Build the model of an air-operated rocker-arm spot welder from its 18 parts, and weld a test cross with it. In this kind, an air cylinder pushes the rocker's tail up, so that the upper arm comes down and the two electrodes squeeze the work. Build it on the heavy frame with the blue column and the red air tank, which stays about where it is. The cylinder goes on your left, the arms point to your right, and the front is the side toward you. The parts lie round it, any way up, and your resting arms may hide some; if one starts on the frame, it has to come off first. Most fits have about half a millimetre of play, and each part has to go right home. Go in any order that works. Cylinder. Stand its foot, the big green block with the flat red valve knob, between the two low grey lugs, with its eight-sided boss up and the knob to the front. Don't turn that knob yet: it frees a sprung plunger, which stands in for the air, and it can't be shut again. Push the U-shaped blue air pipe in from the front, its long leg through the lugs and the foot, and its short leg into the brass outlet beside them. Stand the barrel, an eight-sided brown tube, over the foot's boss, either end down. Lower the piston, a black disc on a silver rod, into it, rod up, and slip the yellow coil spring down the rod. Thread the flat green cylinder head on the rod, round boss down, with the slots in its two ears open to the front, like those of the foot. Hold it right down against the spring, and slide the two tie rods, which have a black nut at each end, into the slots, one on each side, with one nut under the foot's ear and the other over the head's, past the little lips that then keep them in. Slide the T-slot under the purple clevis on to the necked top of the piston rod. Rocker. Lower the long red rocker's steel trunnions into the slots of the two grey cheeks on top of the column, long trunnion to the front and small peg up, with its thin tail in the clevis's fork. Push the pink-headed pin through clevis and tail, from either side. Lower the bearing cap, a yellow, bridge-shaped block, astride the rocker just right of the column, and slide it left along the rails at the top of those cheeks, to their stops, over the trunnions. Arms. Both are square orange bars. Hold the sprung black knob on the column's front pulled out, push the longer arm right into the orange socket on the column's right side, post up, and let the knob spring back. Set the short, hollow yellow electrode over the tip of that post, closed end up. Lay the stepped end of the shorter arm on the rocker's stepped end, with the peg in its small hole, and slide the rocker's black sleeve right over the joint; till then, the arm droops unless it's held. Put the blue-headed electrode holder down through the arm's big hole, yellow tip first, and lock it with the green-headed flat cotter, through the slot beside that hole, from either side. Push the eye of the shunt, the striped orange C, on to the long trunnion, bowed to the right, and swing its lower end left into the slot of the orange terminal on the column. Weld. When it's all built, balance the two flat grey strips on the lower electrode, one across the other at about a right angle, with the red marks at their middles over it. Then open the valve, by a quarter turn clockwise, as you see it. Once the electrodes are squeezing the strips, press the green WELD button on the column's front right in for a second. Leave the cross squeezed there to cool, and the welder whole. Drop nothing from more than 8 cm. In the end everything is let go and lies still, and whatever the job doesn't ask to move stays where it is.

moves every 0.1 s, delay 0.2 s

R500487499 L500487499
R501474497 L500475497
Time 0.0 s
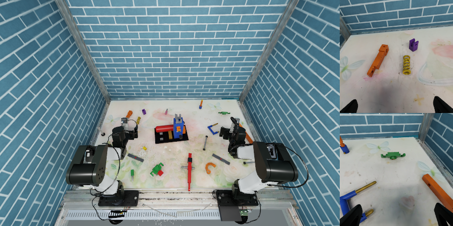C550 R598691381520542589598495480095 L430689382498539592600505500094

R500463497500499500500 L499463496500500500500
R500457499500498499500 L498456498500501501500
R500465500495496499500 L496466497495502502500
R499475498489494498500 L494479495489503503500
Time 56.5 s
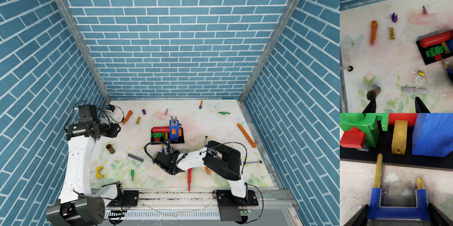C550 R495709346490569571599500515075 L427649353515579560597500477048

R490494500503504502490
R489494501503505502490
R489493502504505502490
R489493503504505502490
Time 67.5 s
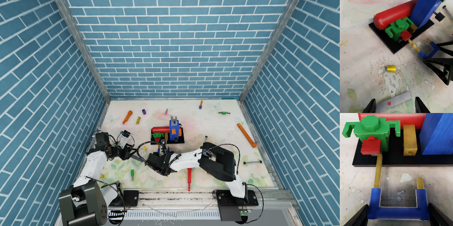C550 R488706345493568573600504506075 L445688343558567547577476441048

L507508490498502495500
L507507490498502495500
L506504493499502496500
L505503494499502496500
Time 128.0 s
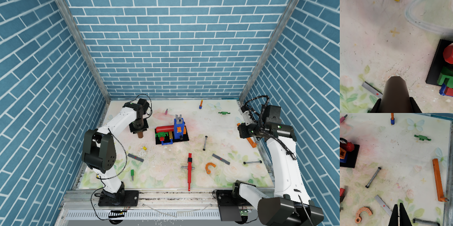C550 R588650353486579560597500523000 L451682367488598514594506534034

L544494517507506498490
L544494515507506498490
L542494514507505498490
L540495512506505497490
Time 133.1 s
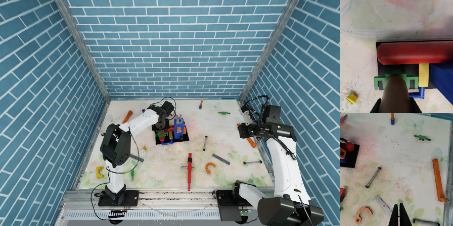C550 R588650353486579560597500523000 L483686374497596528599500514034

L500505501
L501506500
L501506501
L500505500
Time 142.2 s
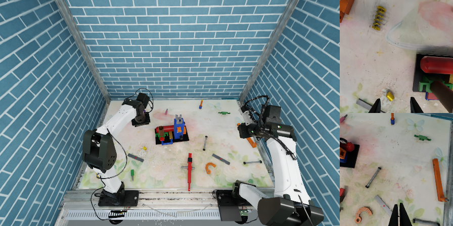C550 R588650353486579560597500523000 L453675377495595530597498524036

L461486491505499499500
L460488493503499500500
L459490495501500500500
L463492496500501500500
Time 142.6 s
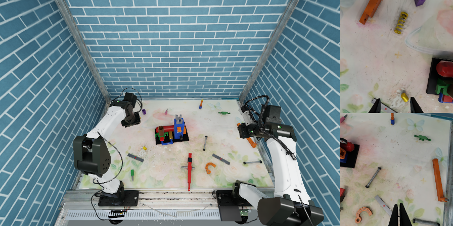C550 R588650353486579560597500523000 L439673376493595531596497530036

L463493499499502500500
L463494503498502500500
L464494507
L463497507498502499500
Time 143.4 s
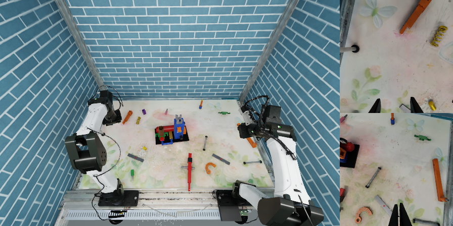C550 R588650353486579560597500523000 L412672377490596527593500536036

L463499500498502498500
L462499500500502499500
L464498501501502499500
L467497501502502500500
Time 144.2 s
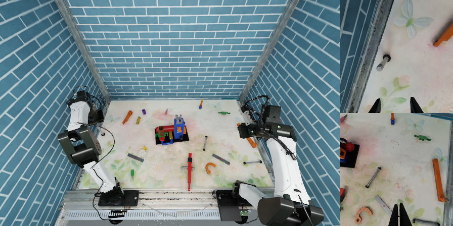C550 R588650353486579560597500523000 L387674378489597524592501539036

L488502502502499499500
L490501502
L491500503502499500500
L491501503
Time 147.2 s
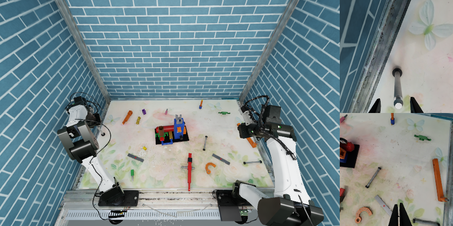C550 R588650353486579560597500523000 L377687381489596524591500542036

L505518498497499498500
L505515497498499498500
L505511496
L505508497
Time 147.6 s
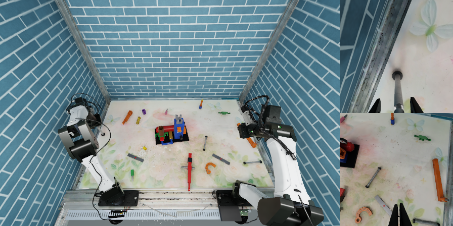C550 R588650353486579560597500523000 L376689382489597523591500542036

L505507497
L505507496
L505507496
L505506496
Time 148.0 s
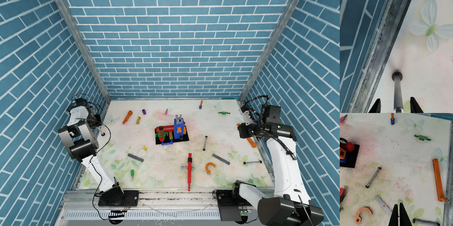C550 R588650353486579560597500523000 L376690382490597524591500542036

L503504498
L502501499
hold
L501500500499501500464
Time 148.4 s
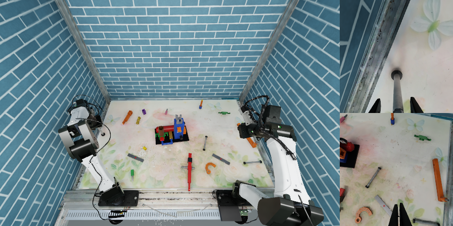C550 R588650353486579560597500523000 L377692381490597522590499543036

L501500500499501500464
L501500500499501500485
L501500500499501500489
L500500500499501500489
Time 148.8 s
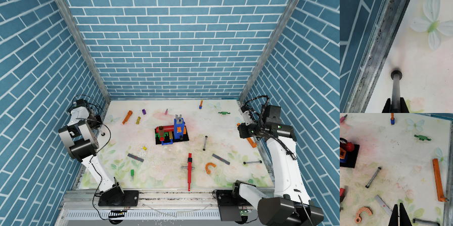C550 R588650353486579560597500523000 L377692381490597522590499543011

L500500500499500500489
hold
hold
hold
hold
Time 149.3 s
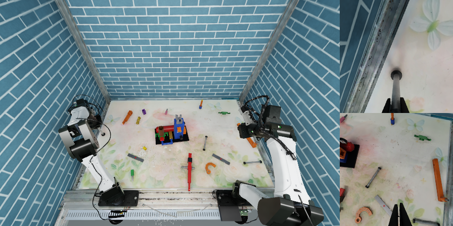C550 R588650353486579560597500523000 L377692381491597522590499543011

hold
L501498497
L502497494498500499490
L503492493
L503488493
L503483496499499500490
L502478499
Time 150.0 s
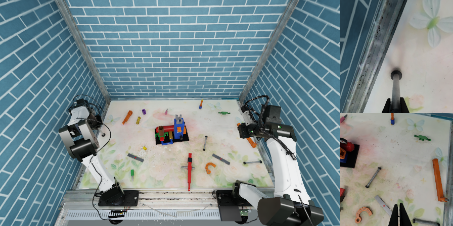C550 R588650353486579560597500523000 L378692380492598519590499543011

L513473505501501501490
L525471508501503501490
L524475507501503501490
L528476507501504501490
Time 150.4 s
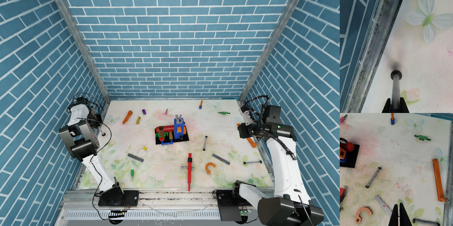C550 R588650353486579560597500523000 L381688380493598518591499542011

L529475506502504501490
L532472508503504501490
L536470508504505501490
L538468507504506501490
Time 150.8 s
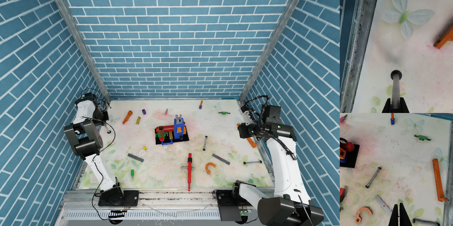C550 R588650353486579560597500523000 L391685383495599516594499535011

L536467505505506501490
L536464502505506502490
L537463501506506502490
L536463500506505501490
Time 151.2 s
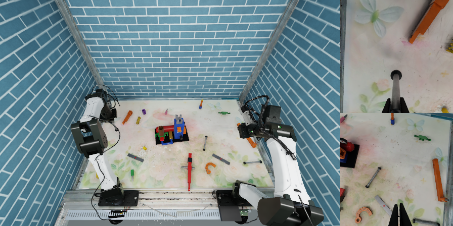C550 R588650353486579560597500523000 L405681386497599515597499526011

L536464498506505501490
L536465496505505501490
L535466494505505501490
L536465493505506501490
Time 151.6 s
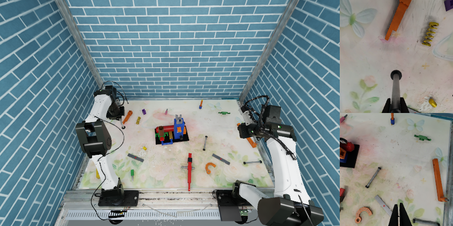C550 R588650353486579560597500523000 L418676387499599516599499517011

L536465491505506501490
L535466490505506501490
L535466487505506500490
L534466485505506500490
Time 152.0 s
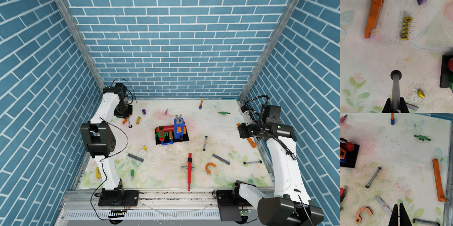C550 R588650353486579560597500523000 L434670386500599515600499506011

L532466485505505500490
L533466483506506500490
L533467481506506500490
L531468480505506500490
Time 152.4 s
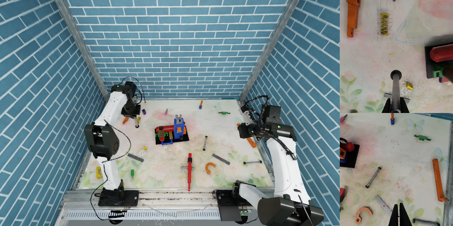C550 R588650353486579560597500523000 L445666383502599515600499497011

L531468481506507500490
L531468482506507500490
L529470482506508500490
L532473490508509500490
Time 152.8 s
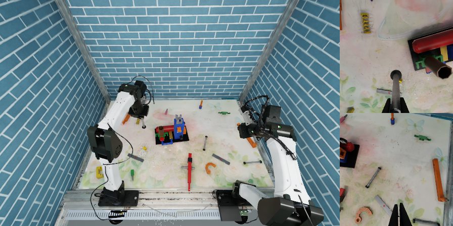C550 R588650353486579560597500523000 L459660377503599516599499485011

L534478496509510500490
L534481502509510500490
L525487504507507500490
L520495506506506500490
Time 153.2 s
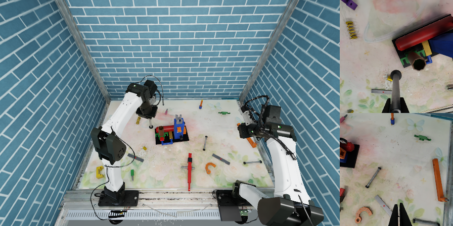C550 R588650353486579560597500523000 L470655374505598520597500474011

L516501506504504500490
L517500507505504500490
L518499508506504499490
L516497509506504498490
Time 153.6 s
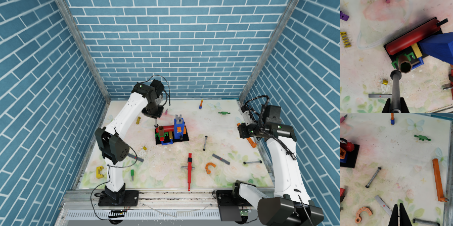C550 R588650353486579560597500523000 L478654374507597522594501467011

L511495509506502498490
L507497508505501499490
L505499505504501499490
L503501503503501499490
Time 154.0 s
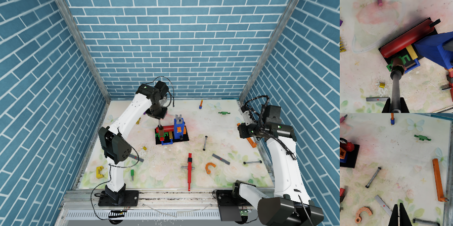C550 R588650353486579560597500523000 L482656374508597523593501464011

L502503501501501499490
L501503501
hold
L501499502
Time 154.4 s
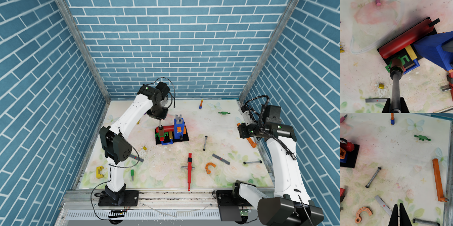C550 R588650353486579560597500523000 L483657374508597523593501463011

L501498502
L501498502
L501497502
L501496501
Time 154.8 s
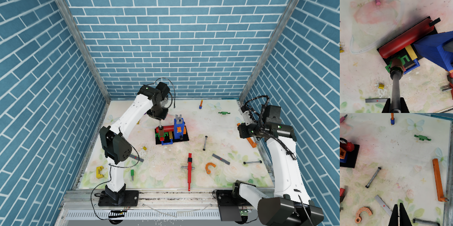C550 R588650353486579560597500523000 L483658374508597523593501463011

L500495501
L499495500
L499494499
L499494499
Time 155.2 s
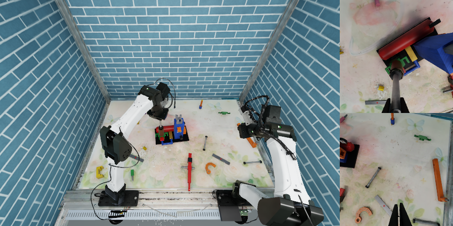C550 R588650353486579560597500523000 L484658375508597523593501462011

L499494499
L499496499
hold
hold
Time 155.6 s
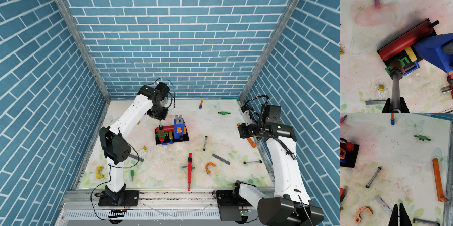C550 R588650353486579560597500523000 L483657375509597524593501462011

hold
L499501499
L499502499
L500504499
L500505500
L501507501499500500490
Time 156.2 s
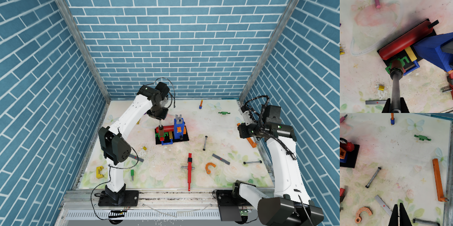C550 R588650353486579560597500523000 L483657374509597524593501462011

L501507501
L501506501
L501505501
L501504501
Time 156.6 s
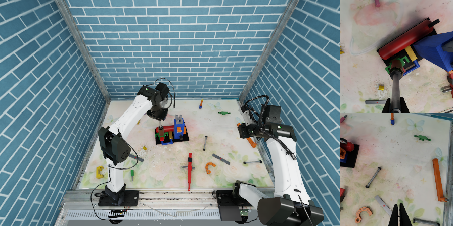C550 R588650353486579560597500523000 L483658374509597524593501462011

L501503501
L501503501
hold
hold
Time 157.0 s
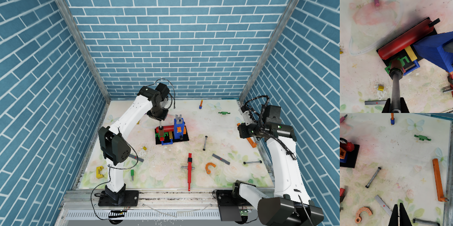C550 R588650353486579560597500523000 L483659374509597524593501462011

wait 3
L500502499
L500502498
hold
hold
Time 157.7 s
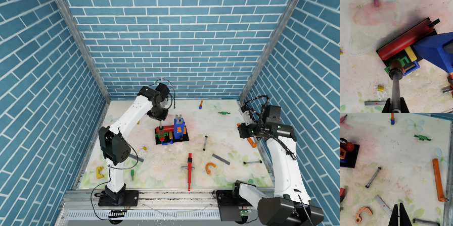C550 R588650353486579560597500523000 L483659374509597524593501462011

L501497500
L501497500
L501497500
L500497500
L500497500
L500497500
L501497500
L500497500
L500497500
L500497500
L501498500
hold
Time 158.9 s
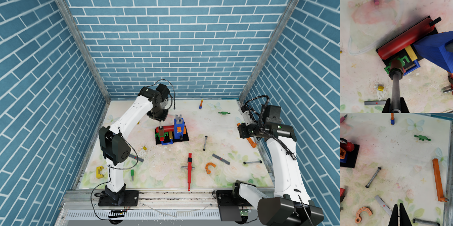C550 R588650353486579560597500523000 L483660374508597523593501462011

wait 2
L500502500
L499503500
L499505500
L500506500
L500509500
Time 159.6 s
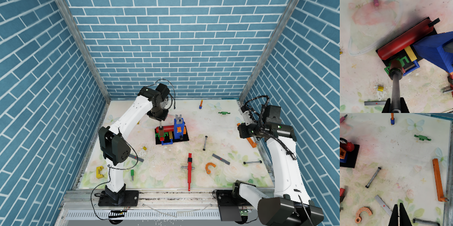C550 R588650353486579560597500523000 L484659374509597524592501462011

L500511500
L499510500
L500508500
L500506500
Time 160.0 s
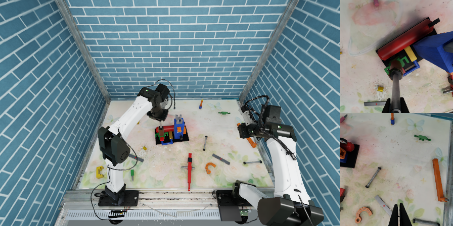C550 R588650353486579560597500523000 L484659374509597524592501462011

L500506500
L499506500
L499506500
L500504500
